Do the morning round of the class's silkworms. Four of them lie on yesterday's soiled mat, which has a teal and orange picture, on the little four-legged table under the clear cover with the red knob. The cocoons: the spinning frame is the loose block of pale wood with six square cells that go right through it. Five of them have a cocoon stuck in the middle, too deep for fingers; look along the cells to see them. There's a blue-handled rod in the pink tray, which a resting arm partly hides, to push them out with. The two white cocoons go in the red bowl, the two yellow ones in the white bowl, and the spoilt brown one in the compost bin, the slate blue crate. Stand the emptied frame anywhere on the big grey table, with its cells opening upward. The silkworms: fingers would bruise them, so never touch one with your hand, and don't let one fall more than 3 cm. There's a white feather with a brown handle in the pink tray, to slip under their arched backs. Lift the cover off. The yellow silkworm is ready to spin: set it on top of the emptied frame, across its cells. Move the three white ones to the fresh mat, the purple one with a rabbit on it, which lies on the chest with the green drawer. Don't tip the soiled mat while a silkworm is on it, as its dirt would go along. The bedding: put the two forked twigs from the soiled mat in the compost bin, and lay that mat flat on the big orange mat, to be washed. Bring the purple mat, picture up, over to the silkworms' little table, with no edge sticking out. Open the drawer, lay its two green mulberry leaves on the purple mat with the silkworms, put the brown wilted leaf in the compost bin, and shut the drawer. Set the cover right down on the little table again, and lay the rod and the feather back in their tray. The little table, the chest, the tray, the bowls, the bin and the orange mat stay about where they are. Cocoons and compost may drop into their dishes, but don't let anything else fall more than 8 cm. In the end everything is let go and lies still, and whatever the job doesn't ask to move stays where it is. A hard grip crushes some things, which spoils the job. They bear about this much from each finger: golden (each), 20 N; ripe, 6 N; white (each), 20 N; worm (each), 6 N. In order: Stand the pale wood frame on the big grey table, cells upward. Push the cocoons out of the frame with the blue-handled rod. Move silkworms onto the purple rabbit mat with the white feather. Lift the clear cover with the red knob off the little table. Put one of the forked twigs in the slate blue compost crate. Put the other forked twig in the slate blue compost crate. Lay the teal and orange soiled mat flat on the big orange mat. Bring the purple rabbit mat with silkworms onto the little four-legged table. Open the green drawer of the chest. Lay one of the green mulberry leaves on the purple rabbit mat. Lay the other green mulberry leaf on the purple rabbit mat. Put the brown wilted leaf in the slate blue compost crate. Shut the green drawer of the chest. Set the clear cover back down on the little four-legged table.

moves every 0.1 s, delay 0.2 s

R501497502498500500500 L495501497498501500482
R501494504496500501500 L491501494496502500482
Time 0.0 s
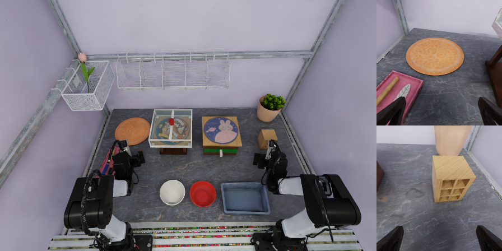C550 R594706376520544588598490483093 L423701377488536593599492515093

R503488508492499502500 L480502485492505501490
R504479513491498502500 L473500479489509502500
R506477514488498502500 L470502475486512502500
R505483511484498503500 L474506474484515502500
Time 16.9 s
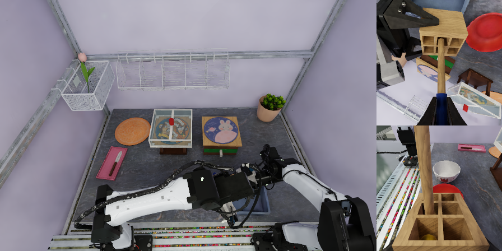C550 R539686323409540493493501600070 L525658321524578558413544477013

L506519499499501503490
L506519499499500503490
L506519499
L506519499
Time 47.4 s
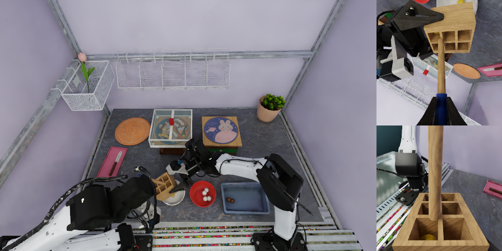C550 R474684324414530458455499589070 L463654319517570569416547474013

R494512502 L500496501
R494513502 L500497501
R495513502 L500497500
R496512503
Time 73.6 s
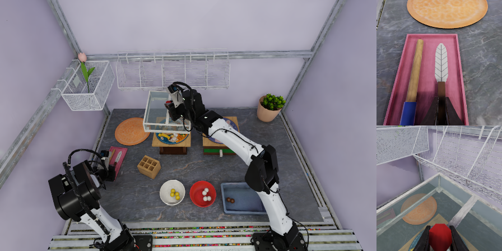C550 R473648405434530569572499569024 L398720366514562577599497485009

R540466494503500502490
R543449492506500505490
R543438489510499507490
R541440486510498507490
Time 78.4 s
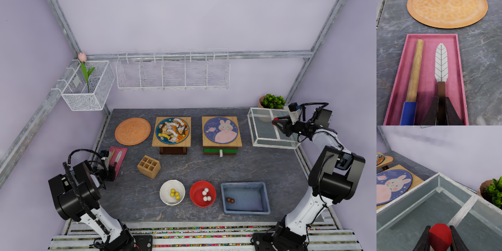C550 R601677401438535570576503565024 L398720366514562577599497485009

R494523496503496499490
R494528497502496499490
R494527497502497499490
R494523497502497499490
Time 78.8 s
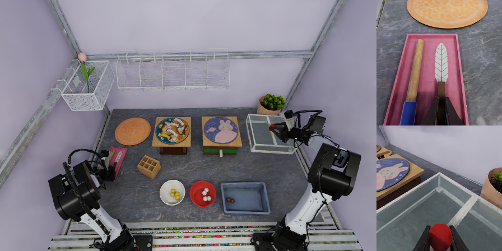C550 R601687400437536569575503566024 L398720366514562577599497485009

R493520497502497500490
R493516498502497500490
R493508497503497500490
R493507497502497500490
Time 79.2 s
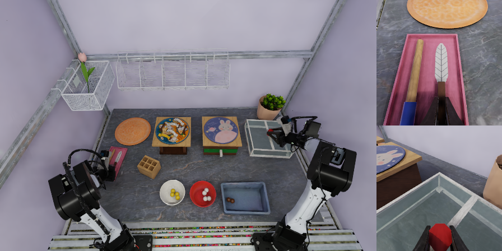C550 R601696400438537569575502566024 L398720366514562577599497485009

R492507496502497500490
R492505496502497501490
R491506495501497501490
R491506496501496502490
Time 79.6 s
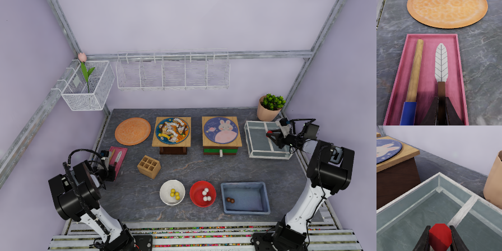C550 R601700400439537570575501566024 L398720366514562577599497485009

R492505496501496502490
R491503496501496502490
R491503495501496502490
R491503495501497502490
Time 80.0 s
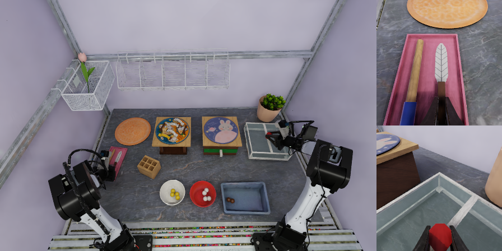C550 R601703400439538569575501566024 L398720366514562577599497485009

R491505495501497502490
R491504494500497502490
R490503494500497503490
R490503494500496502490
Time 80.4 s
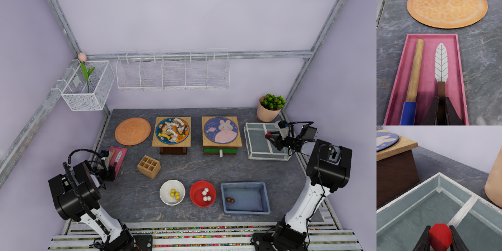C550 R602703401439537570575499566024 L398720366514562577599497485009

R490503494500496502490
R490503494500496502490
R490503494500496502490
R491503494500496502490
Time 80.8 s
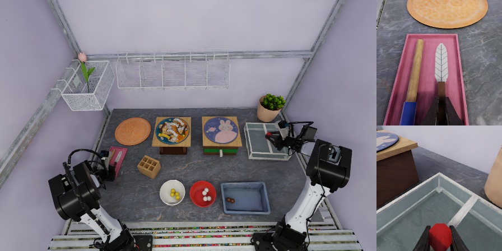C550 R602703401439537570575499566024 L398720366514562577599497485009

R491503494499497502490
R492503495499497502490
R493504495498498502490
R494504496498498502490
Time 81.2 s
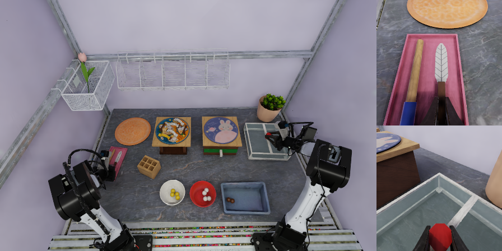C550 R601703400438535570574499567024 L398720366514562577599497485009

R495504497498499501490
R496504497497499501490
R496504497497500501490
R497504497497500501490
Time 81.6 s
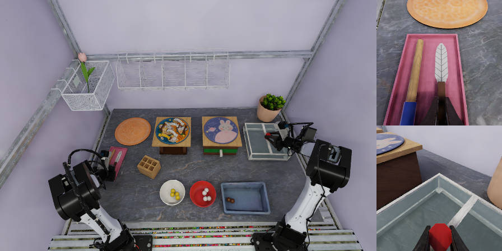C550 R600703400437535569573498568024 L398720366514562577599497485009

R497504498497500501490
R498504498497500501490
R498504498497500501490
R500503498497501501490
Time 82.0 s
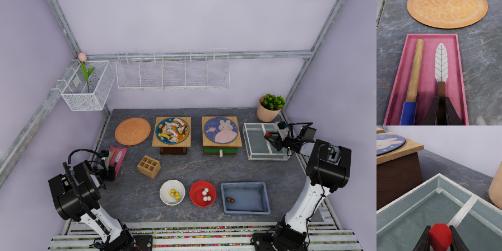C550 R599703400436535568573499569024 L398720366514562577599497485009

R503503499
R503503499
R503503499
R503502500498502500525
R503502500498502500525
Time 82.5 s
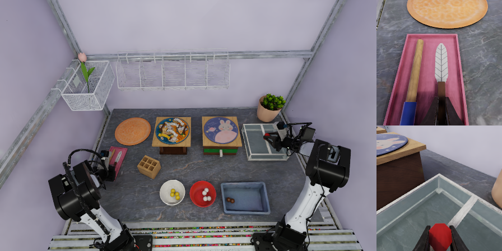C550 R599703399435535568572499569024 L398720366514562577599497485009

R503501501499502500518
R505497504
R505495505502502498500
R505495505503501498500
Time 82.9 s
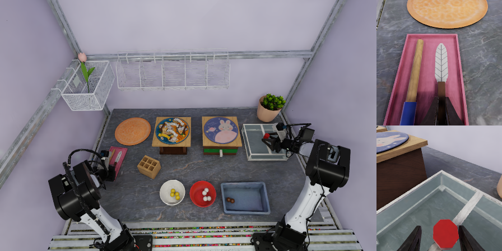C550 R598705398435536567572503569048 L398720366514562577599497485009

R504495504503501498500
R504495504503501499500
R503488503
R503481502
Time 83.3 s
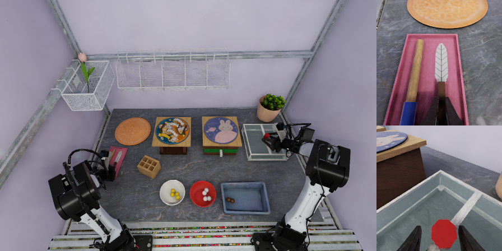C550 R598705399436536567573502569048 L398720366514562577599497485009

R500467501
R497452501
R483436502
R468430501503499499500
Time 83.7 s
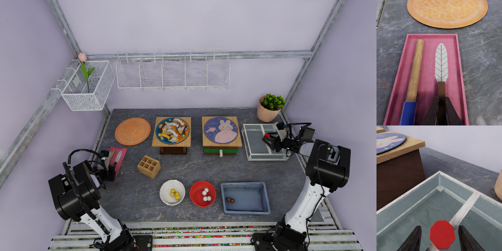C550 R599702399436537567573504568048 L398720366514562577599497485009

R453438503499499497500
R448448505495500496500
R454465511491501493500
R461478514487503490500
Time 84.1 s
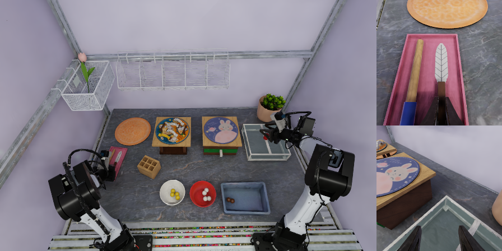C550 R586683401435537566571499570048 L398720366514562577599497485009

R473488512487504490500
R475498512485504488500
R474509513482503487500
R478514510483503488500
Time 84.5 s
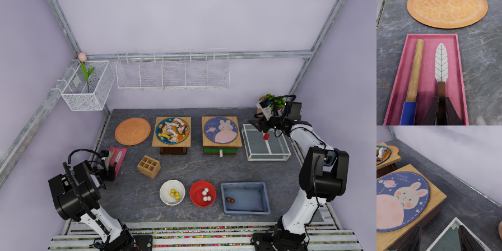C550 R573674406439547564571497570048 L398720366514562577599497485009

R475513508483502488460
R476511507482503487460
R476508512484502487472
R477511510484502488494
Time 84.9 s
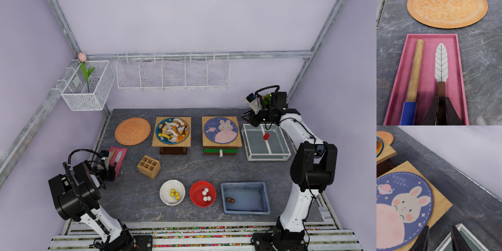C550 R564676413446563556571498570006 L398720366514562577599497485009

R485518505485502490500
R493522503487502492500
R499527504490502494500
R501526507493501496500
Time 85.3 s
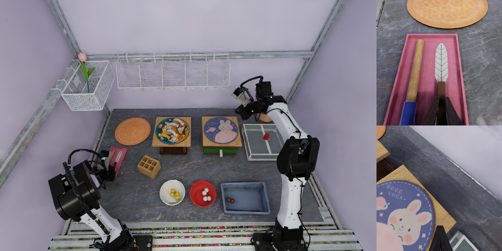C550 R556678419453573550571498571000 L398720366514562577599497485009

R500520506496501498500
R499516505
R499512503
R498509503
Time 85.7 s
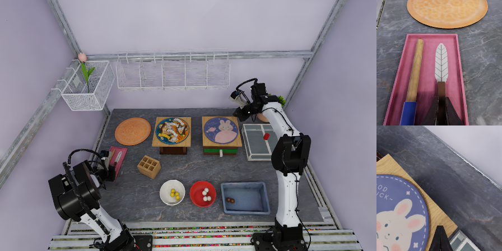C550 R557686421456577546572500569000 L398720366514562577599497485009

R498513501
R498513500
R498515500
R498509500
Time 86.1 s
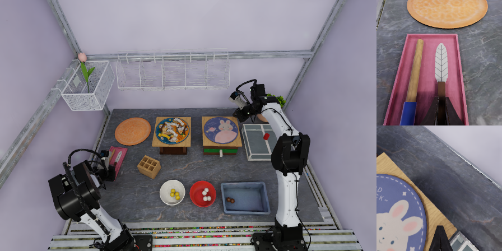C550 R557688421456577546572500569000 L398720366514562577599497485009

R498508501
R498508501
R498509500
R498506500
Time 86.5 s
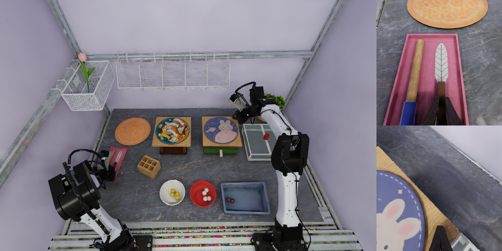C550 R557691421456577546572500569000 L398720366514562577599497485009

R498504499
R498505498
R499505497
R499505497
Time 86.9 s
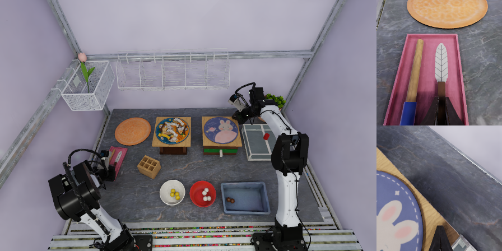C550 R557692422456576547572500569000 L398720366514562577599497485009

R499504497
R499505496
R499505496
R498504494
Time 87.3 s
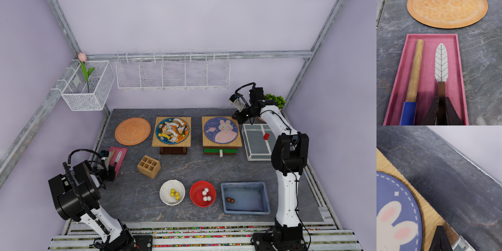C550 R557692422455576547572499569000 L398720366514562577599497485009

R497503492
R495502489
R493502486
R491502482496499499500 L501500499
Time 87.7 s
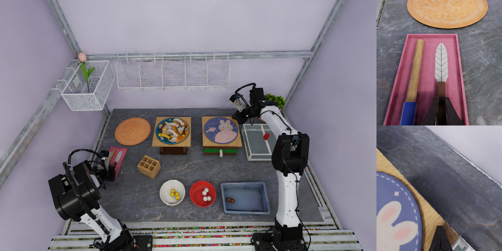C550 R557692422455575549572498569000 L398720366514562577599497485009

R489501478496499500500 L501502498499500499492
R487502476495499500500 L501495499
R487502475495499500500 L500489500500500500492
R487501476495499500500 L501475500
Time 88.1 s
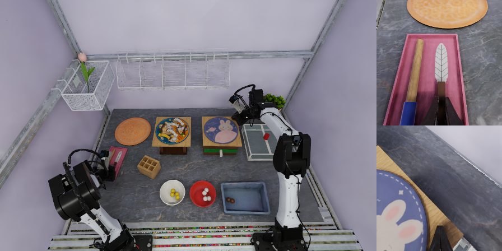C550 R555692419456575550572497569000 L398720366514562577599497485009

R487501476496499500500 L500462501
R487501476495499501500 L504450503
R488501477495499501500 L508446504503500502492
R489501480495499501500 L513454502
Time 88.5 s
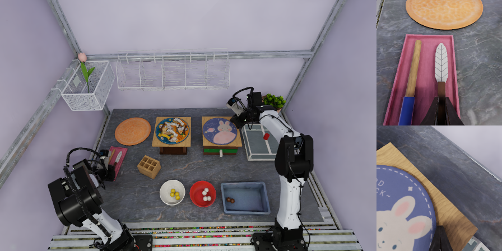C550 R553692415457575550572496569000 L399713365514563577599496485009

R490501480495499501500 L518459499
R490501480495499501500 L519459498
R489501479495499500500 L520455499
R491501482495499500500 L513463501
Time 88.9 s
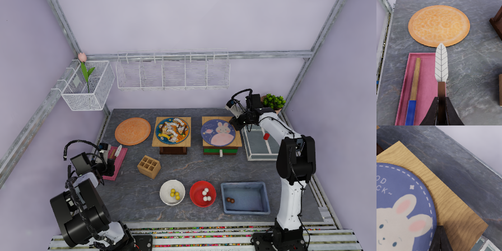C550 R551692412457575550573496569000 L405701365515563577599497484009

R490501482495498500500 L513463500
R491501481495498501500 L515464499
R490502479495498501500 L520455499
R490501480495498501500 L513460501502498501492
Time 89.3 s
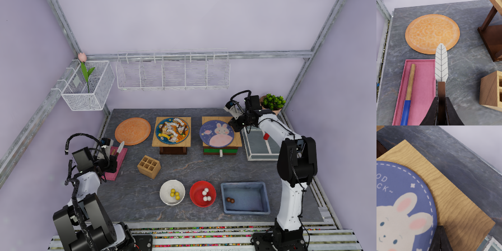C550 R550692410457575550573496569000 L411692364515564576599496484009

R490501480495499501500 L516463500502499501492
R490501480495499501500 L521468498500499500492
R489501479495499501500 L526467498500500500492
R489501479495498500500 L530465499501502501492
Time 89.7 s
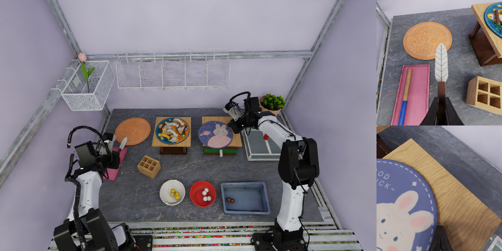C550 R549692408457575550573496568000 L418683363516564575598496482009

R490501480495498500500 L532469499500503501492
R491501481495498500500 L532476499500503501492
R493498485495499501500 L534482499499504501492
R495494488495499501500 L535486499500504502492
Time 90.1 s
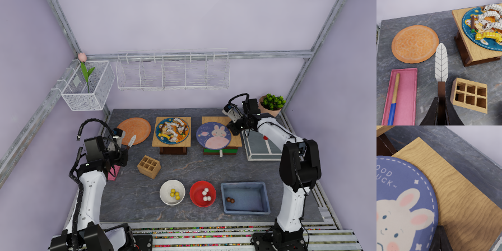C550 R547692405457575550572496569000 L430677363521566572597496475009

R497490490495499501500 L538486501500505502492
R498484492496498501500 L539488502501506502492
R498478495496498501500 L538489504501505501492
R498477498 L528490506502503501492
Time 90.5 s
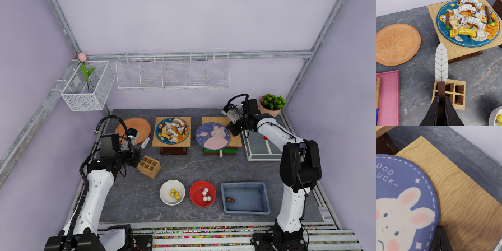C550 R547692403457577548573498569000 L444678361527570566594497465009

R498466501 L517495510
R499461501 L510497514505498500492
R507460496 L506501516506498499492
R515463490 L505505516506499499492
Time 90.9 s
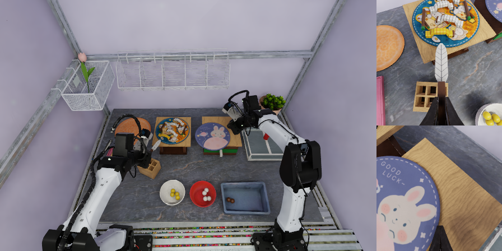C550 R547685403458578546573499569000 L452680361529573562592497461009

R526472480 L502508513505499499492
R535469475 L502505511505499499492
R540465472504499502500 L502502510505499499492
R529469477505498502500 L502498510505499499492
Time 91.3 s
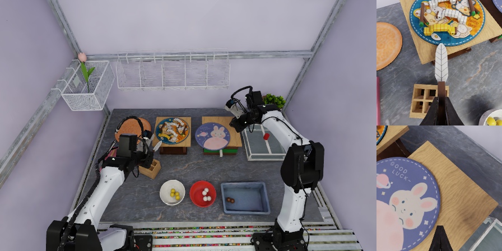C550 R552681399458580543573502569000 L453685362529573562592496461009

R525473479505497502500 L502495510505499499492
R523478480504496502500 L501493509505499499492
R524479479503496502500 L501492508505499499492
R523478482504497502500 L501493507505499500492
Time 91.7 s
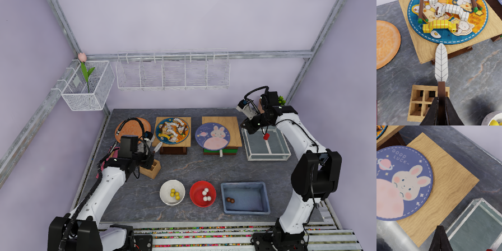C550 R562676392457579544573501568000 L454686363529573562592496461009

R517477484504497502500 L501493507504499500492
R510480486504497502500 L501494506504499500492
R508481488504497502500 L500495504
R508482489503497502500 L500496503
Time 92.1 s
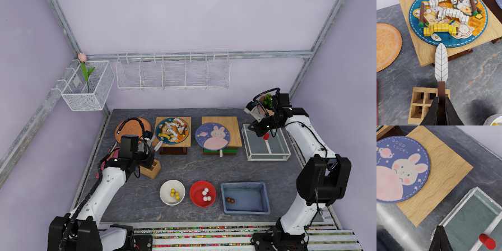C550 R569674388457579544573501568000 L454686364529571564592497461009

R509482491504497502500 L500498501
R509481491504498502500
R508480491504498502500
R507480491504498502500
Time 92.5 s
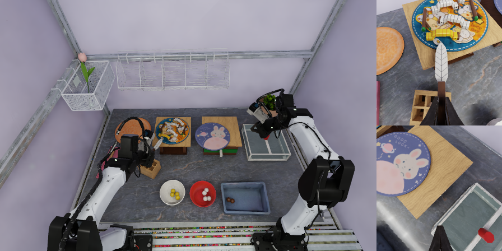C550 R571674386457579543573502569000 L454685365529570565592498462009

R506482492504498502500
R503483494504498501500
R502484495504498501500
R501484496504498502500
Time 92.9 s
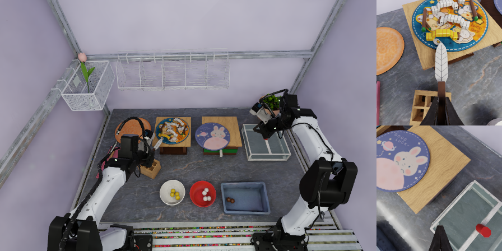C550 R573673385457579544572502569000 L454685365529570565592498462009

R501484496504498502500
R501484496504499502500
R500485497504499501500
R499489498
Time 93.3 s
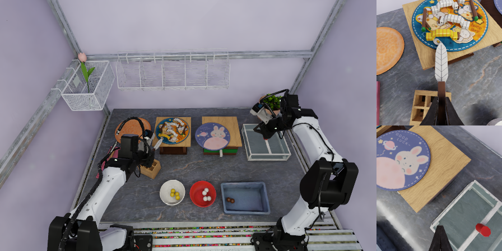C550 R574672384456578544572501570000 L454685365529570565592498462009

R499495500
hold
hold
R501500502
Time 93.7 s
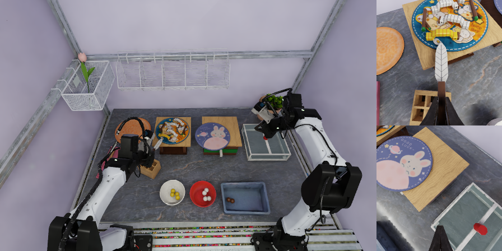C550 R573669383455577546571500570000 L454685365529570565592498462009

R501500502
R501500502
R501500502
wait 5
R500502501
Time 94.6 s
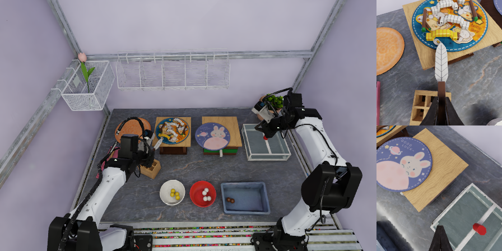C550 R573669384455577546571500570000 L454685365529570565592498462009

hold
R500502500
R500502500
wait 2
L501500503501500499492
L503500505502500498492
L504503507503500498492
L505504509503500498492
L505504510503500498492
L505504512502499498492
L504504513
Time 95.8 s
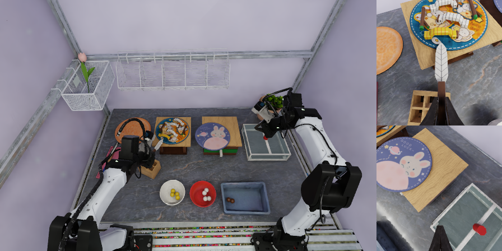C550 R573669384455577546571500570000 L455686365529569566592498461009

L504503514
L504502515
L504499517
L504497518
